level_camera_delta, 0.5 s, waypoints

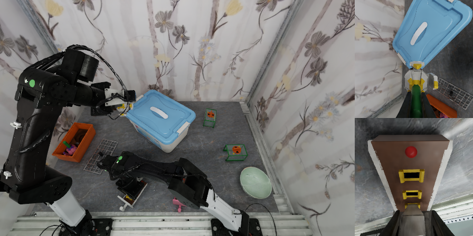R -201 759 177, -11 96 -27, 87 -4 -50, 41. L -213 404 399, 26 78 56, 5 57 -82, 14. Camera 803, 0 77 63, 100 -1 0

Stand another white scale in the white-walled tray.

R506440506499501503501 L500500500500500500486
